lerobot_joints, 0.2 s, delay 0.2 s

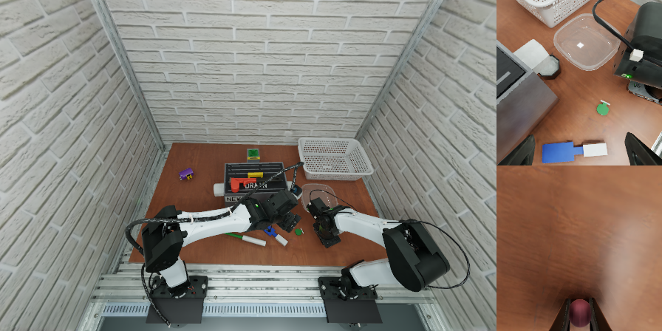R joints 24 80 33 -43 15 94, 184 -272 15, 9 -25 -97, -94 -33 0, 19. L joints -65 94 71 -23 -12 -13, 224 -87 177, 48 -52 -71, -73 -68 1, 84. Camera -140 71 865, 65 -1 -76, 0 -100 2
{"right_j1.pos": 24.1, "right_j2.pos": 79.8, "right_j3.pos": 32.7, "right_j4.pos": -43.5, "right_j5.pos": 15.1, "right_j6.pos": 94.4, "right_grip.pos": 20, "left_j1.pos": -64.9, "left_j2.pos": 94.2, "left_j3.pos": 70.6, "left_j4.pos": -22.9, "left_j5.pos": -12.1, "left_j6.pos": -12.9, "left_grip.pos": 88}

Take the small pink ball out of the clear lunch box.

{"right_j1.pos": 24.3, "right_j2.pos": 79.8, "right_j3.pos": 33.0, "right_j4.pos": -44.3, "right_j5.pos": 15.0, "right_j6.pos": 94.4, "right_grip.pos": 13, "left_j1.pos": -64.9, "left_j2.pos": 94.2, "left_j3.pos": 70.6, "left_j4.pos": -22.9, "left_j5.pos": -12.1, "left_j6.pos": -12.9, "left_grip.pos": 89}
